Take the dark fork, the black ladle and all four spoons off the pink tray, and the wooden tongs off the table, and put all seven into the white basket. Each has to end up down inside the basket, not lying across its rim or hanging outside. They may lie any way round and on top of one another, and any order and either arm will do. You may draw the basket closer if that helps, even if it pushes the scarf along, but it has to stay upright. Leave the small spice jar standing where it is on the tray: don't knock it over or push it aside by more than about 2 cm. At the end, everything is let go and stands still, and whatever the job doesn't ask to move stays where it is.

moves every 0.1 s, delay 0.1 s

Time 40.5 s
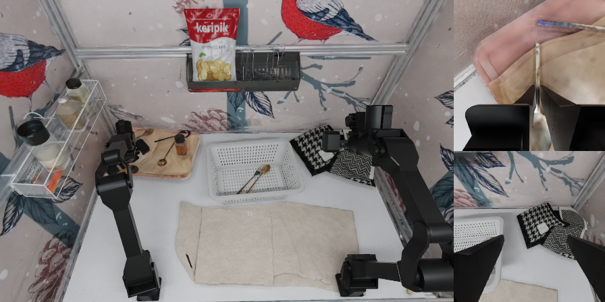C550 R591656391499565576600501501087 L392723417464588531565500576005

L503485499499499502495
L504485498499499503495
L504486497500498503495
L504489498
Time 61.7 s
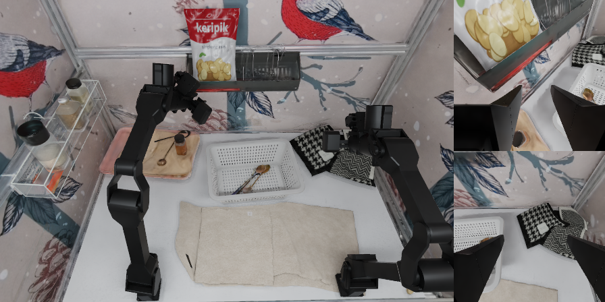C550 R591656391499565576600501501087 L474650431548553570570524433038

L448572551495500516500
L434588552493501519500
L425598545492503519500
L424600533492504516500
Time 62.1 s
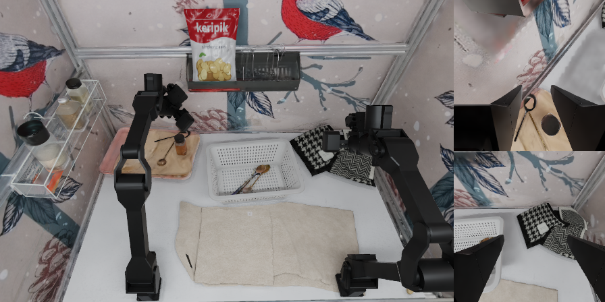C550 R591656391499565576600501501087 L450682448537568563562532429038

L430592520492504513500
L444573510494504510500
L467545504496503506500
L487517501
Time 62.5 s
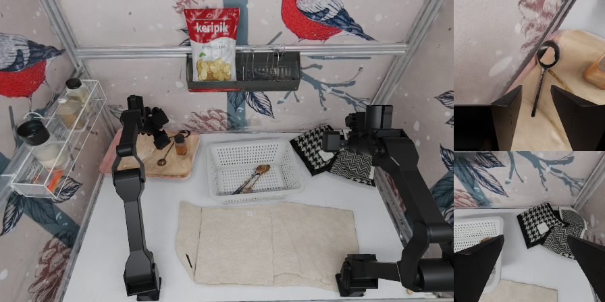C550 R591656391499565576600501501087 L427713451530579554553533422038

L498502501
L500498501
hold
hold
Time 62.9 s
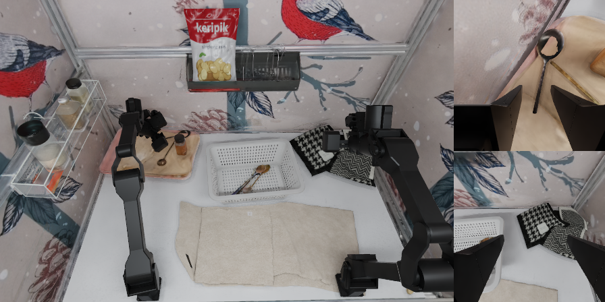C550 R591656391499565576600501501087 L427713452530579554553533422038

hold
L503503502500500499488
L504506503500500499488
L506508504
L506507503
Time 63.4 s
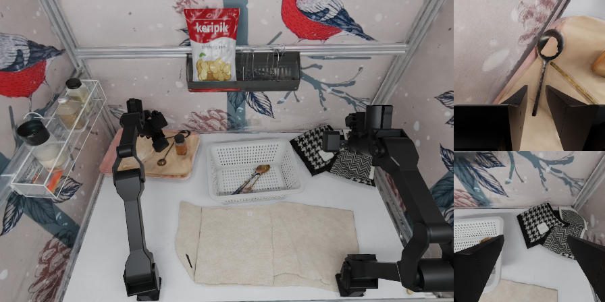C550 R591656391499565576600501501087 L429715453531579554553533422028

L504506503
L503504502
L502504501
L502506501
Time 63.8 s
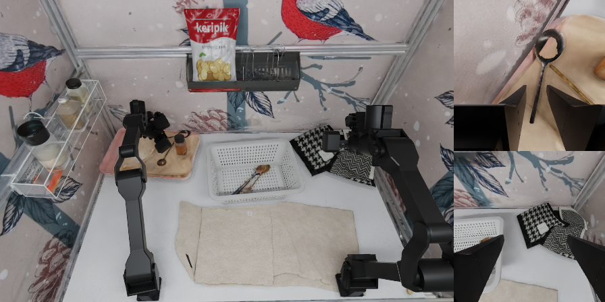C550 R591656391499565576600501501087 L430717453531579554553533422027

L503505501
L501503502
L502505501
L501504502
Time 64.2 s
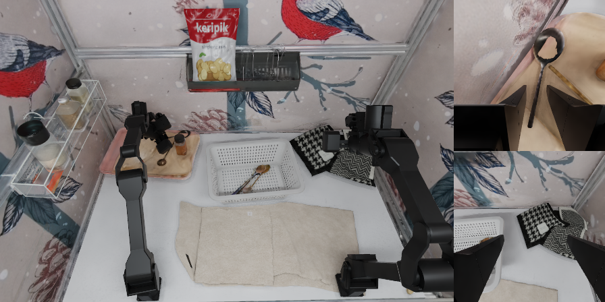C550 R591656391499565576600501501087 L431719454531579554553533422027

L501504501
L501504501
L502504502
L501502501
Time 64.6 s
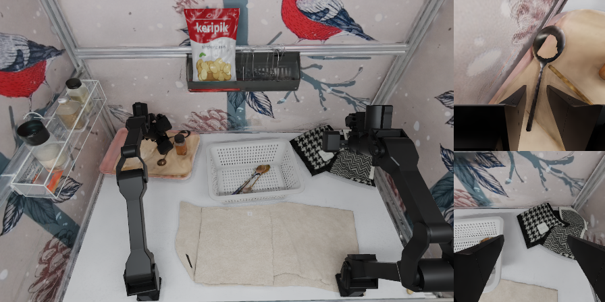C550 R591656391499565576600501501087 L431721454531579554553533422027

L501503500
L500504500
L500504501
L500504501
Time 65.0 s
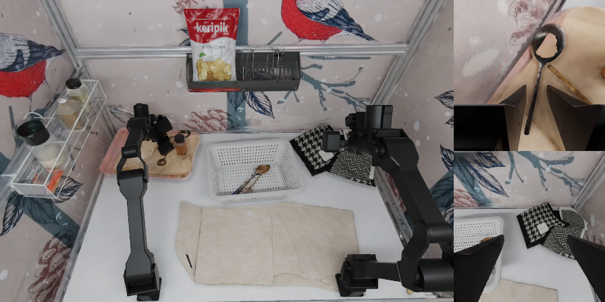C550 R591656391499565576600501501087 L431722454531579554553533422027

L500503500
hold
hold
hold
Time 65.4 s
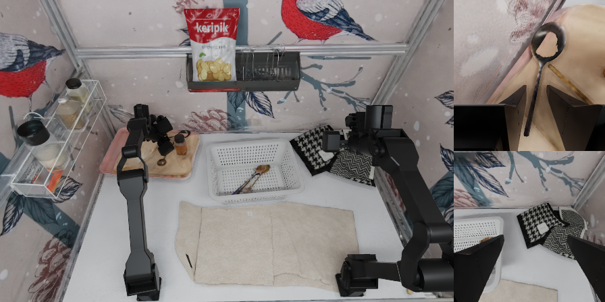C550 R591656391499565576600501501087 L431723454531579554553533422027

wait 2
L500503500500500500473
L500504500500500500473
L500503500500500500487
L499501500500499500493
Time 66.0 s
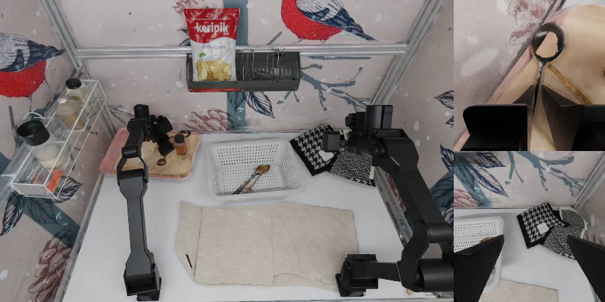C550 R591656391499565576600501501087 L431723454531578554553533422007

L500502500500499500493
L499502500499500500493
L500496499
L499491499
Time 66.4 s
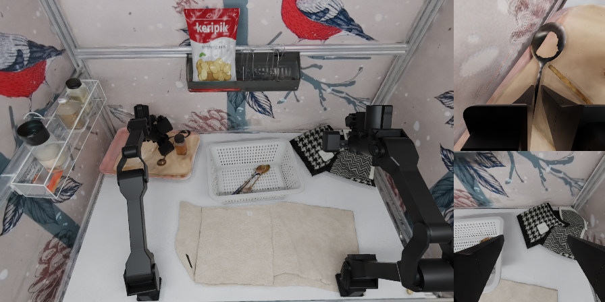C550 R591656391499565576600501501087 L431722454531579553554532422007

L498488497501499500493
L497485496
L496486494501499499494
L495485494501499498495
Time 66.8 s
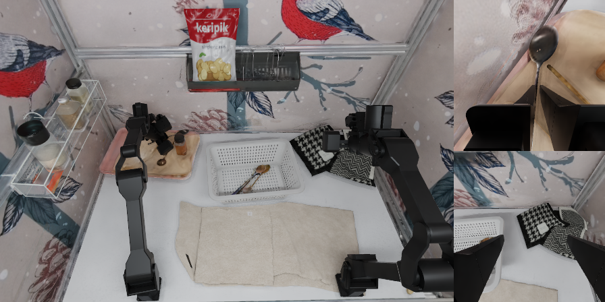C550 R591656391499565576600501501087 L430719453530579554554533423004

L495487494
L497491497
L499495500
hold
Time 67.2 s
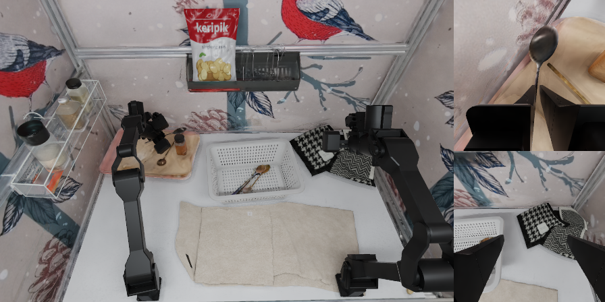C550 R591656391499565576600501501087 L429715451531578555556532423004

L501497501
L501498500
hold
L500498500
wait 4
L509475499502499498496
L527431494505497495496
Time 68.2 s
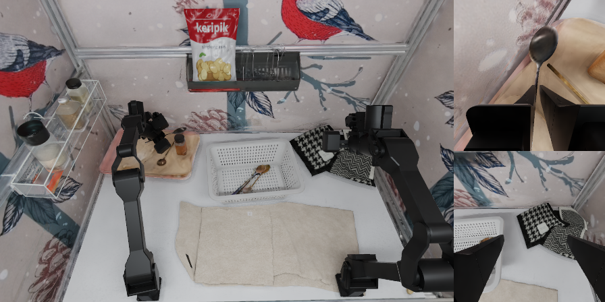C550 R591656391499565576600501501087 L431709451531577556557532424004

L533419490505497494496
L520451493503498496496
L504490498
L498506500
